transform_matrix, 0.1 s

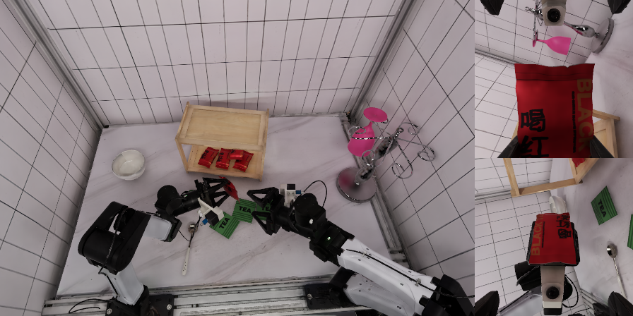R 233 -56 207, 56 78 -29, -30 -14 -94, 91. L 312 25 172, 31 -95 4, -30 -14 -95, 50. Camera -99 10 948, 56 -3 -83, -7 -100 -1
right matrix: 0.774 -0.296 0.560 0.233 -0.616 -0.142 0.775 -0.056 -0.149 -0.945 -0.292 0.207; gripper: 0.091
left matrix: -0.904 -0.296 0.309 0.312 -0.280 -0.137 -0.950 0.025 0.323 -0.946 0.041 0.172; gripper: 0.050

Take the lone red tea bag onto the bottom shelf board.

right matrix: 0.826 -0.238 0.511 0.254 -0.549 -0.129 0.826 -0.036 -0.130 -0.963 -0.237 0.216; gripper: 0.092
left matrix: -0.904 -0.295 0.309 0.312 -0.281 -0.137 -0.950 0.025 0.323 -0.946 0.041 0.172; gripper: 0.036
